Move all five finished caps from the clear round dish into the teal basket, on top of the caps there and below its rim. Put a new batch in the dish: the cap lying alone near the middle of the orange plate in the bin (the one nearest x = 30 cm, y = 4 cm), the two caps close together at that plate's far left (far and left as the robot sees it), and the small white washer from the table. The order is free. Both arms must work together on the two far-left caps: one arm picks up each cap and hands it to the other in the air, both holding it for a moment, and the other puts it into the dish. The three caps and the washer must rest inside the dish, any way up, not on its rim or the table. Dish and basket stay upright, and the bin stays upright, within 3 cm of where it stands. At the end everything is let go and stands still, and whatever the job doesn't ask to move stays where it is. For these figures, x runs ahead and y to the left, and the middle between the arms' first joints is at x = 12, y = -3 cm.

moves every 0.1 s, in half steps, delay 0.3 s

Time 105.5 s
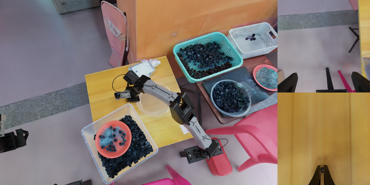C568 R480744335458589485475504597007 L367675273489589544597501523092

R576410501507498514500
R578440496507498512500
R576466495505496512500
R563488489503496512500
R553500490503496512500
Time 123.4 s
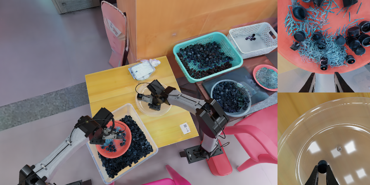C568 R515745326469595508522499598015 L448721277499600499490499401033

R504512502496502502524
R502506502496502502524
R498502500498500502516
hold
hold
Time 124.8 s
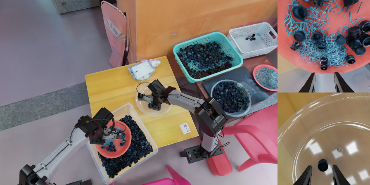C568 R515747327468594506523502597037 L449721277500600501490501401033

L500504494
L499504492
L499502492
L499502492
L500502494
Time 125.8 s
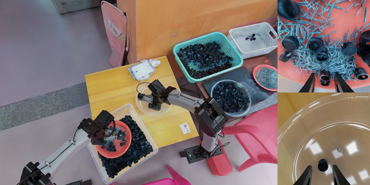C568 R515747327468594506523502597037 L448729277500600501490501401033

L502494496
L502494496
L502494496
L502494496
L502494496
L502494496
L502494496
L502494496
L502496498
L502496500
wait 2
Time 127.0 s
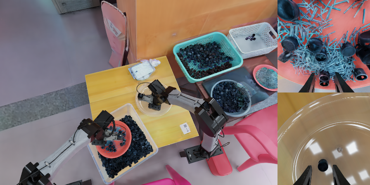C568 R515747327468594506523502597037 L448729276501600500490500400033

hold
hold
L500500500500500500476
L500500500500500500476
L500500500500500500489
L500500500500500500495
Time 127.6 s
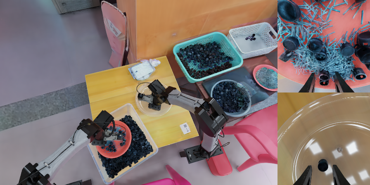C568 R515747327468594506523502597037 L449728276501600501490501400020

L500500500500500500495
L500500500500500500495
L500500500500500500505
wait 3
R500498502500500500508 L500488500
R500496500498502500508 L500476500
R496472496487508511500 L504460504501500486500
R491448491475514520500 L511446509502498470500
R481428487468522530500 L523440514503498456500
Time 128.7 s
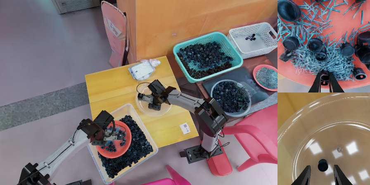C568 R515747327468594506522502597044 L448728276501600500490500400015

R469412486465526539500 L524444520500498448500
R464402477463526543500 L529456518496500446500
R460392475463526545500 L531466510492502448500
R458386473463526547500 L535468508492502446500
R460388471463526547500 L535464510492502444500
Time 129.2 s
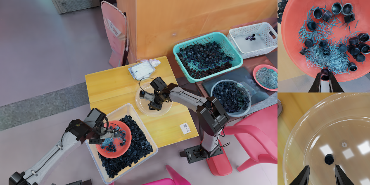C568 R515742323459591491532524592044 L452718279527596504494506400015

R462390469461526545500 L535462508492502444500
R465392464459526543500 L535460508492502444500
R469398462455526541500 L535460508492500444500
R475404456453526539500 L533458508490500443500
R478410451451526538500 L530458506488498443500
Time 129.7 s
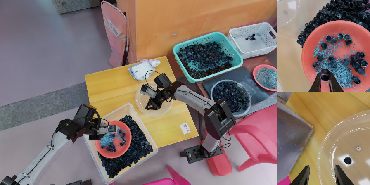C568 R508726319437575482537550579044 L459711283558581505497508400015

R480412447449524538500 L530458506486498445500
R480414443446522536500 L528458504484498445500
R480418439442522534500 L526458504482500445500
R481424435440520532500 L522462502480500445500
R479430427436518531500 L520464503478500447500
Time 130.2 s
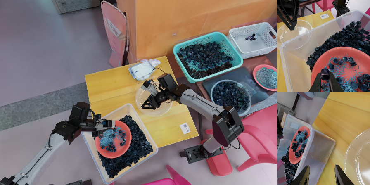C568 R502712315417552481532573560044 L467703287584554508502512401015

R478438423434516527500 L518468503474500450500
R478450423431516523500 L518472505468500452500
R479460427431516521500 L519484509463500455500
R479470435433518517500 L521506515455502459500
R482482451439518510500 L515536515448502480500
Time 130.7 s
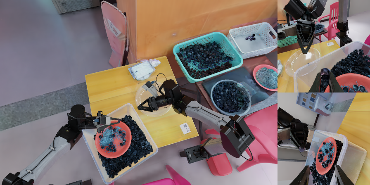C568 R495697306404522483514591539044 L474689291599513509507520402015

R486486467448520508500 L511550513450502496500
R486486477459520509500 L505538510466500502500
R485484481465518511500 L503528510480498503500
R483488485473514508500 L503528510486498503500
R481496489478512502500 L503528510490498503500
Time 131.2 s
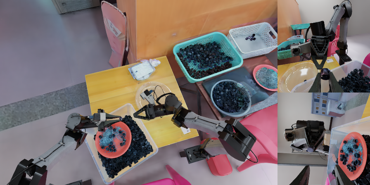C568 R489692295401505486503599512044 L475687292600495508508505400015

R485506493482510499500 L503526510492498503500
R486506497488508499500 L503520508
R486504499492506499500 L500508506
R484500497496504498500 L500502504
R484494495
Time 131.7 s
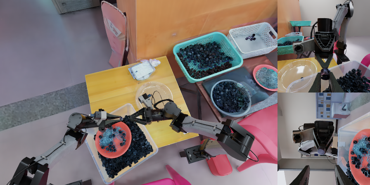C568 R485690293400499490499600501044 L476690292600497508508499400015

R484490497
R482486501
R486484503
R490482501
R492482501
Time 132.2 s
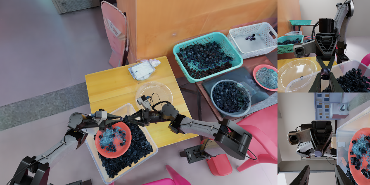C568 R483692292400501491501600499044 L476690292600497508508499400015

R492482501
R494482500
R494484500
R496486500
R498490500
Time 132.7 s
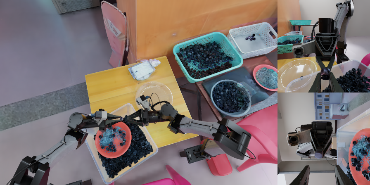C568 R482692292400501492501600499044 L476690292600497508508499400015

R500492500
R500494500
R500494498
R500494498
hold
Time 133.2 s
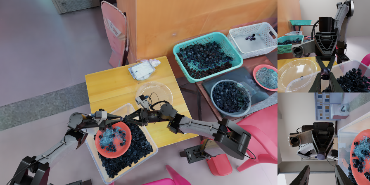C568 R482691292400500492500600499044 L476690292600497508508499400015

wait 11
R494500500
R488500503
R482502503
R480510505
R478518506
R478526508496500494500
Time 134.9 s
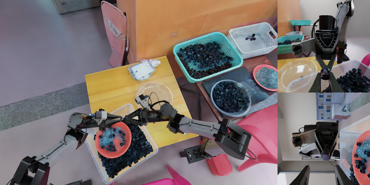C568 R481688292400498492498600500044 L476690292600497508508499400015

R480526505496500494500
R480526507496500494500
R484526505496500494500
R488526505496502494500
R492526503496502494500
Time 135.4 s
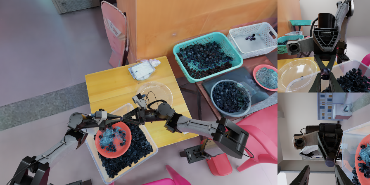C568 R478687292400498492498600501044 L476690292600497508508499400015

R494526504496500494500
R494526504496500494500
R494526504496500494500
R496522504
R498512502
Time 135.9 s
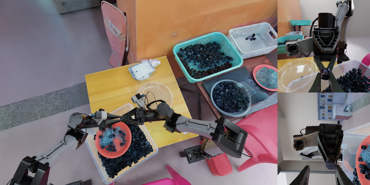C568 R477687292400498492498600500044 L476690292600497508508499400015

R500506502
hold
hold
hold
hold
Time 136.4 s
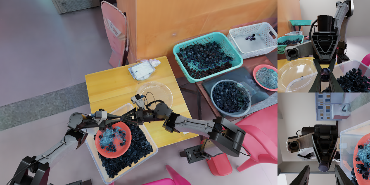C568 R476690293400500492500600498044 L476690292600497508508499400015

hold
R500500500502500500465
R500500498502500500465
R500500498500500500484
R500500500502500500494
R500500500502500500494
R500500500502500500494
R500500500502500500504
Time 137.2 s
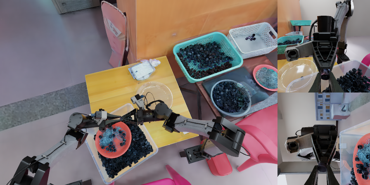C568 R476690293400500492500600499016 L476690292600497508508499400015

hold
hold
hold
L500500500500500500518
L500500500498500500518
L500500500498500500510
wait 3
R518502505499500490500 L488504499499502514500
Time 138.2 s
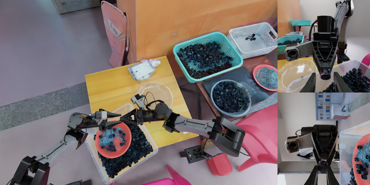C568 R476690293400500492500600500016 L476690292600497508508499400031

R537506507501502480500 L476506498500502528500
R559496516508500473500 L463486491517506535500
R574482529516500473500 L455448491540510533500
R571484539520496470500 L453444493550514532500
R563486542522494472500 L458460495551516534500
R557494542524492472500 L460478499549514537500
R555500542524492470500 L460486503547514539500
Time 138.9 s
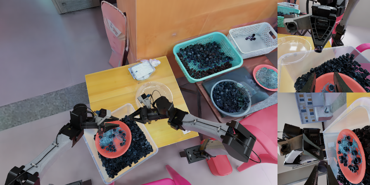C568 R487700298405531495531595493016 L470699289595530502508481402031

R549508545524492470500 L460492507541512541500
R546516549524492468500 L461500509537512543500
R542538551521494462500 L462510507531510546500
R542556551521496458500 L464522505526510548500
R542562551521498458500 L466528502520510551500
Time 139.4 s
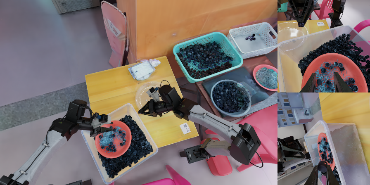C568 R500704305418557494557582498016 L463700285582557498503493400031

R542564551521498456500 L466530500516510553500
R544566553519500455500 L464528501514508553500
R544568553517500453500 L464528503514508551500
R548570553517502451500 L462528501512508551500
R548570553517502451500 L462528499510506553500
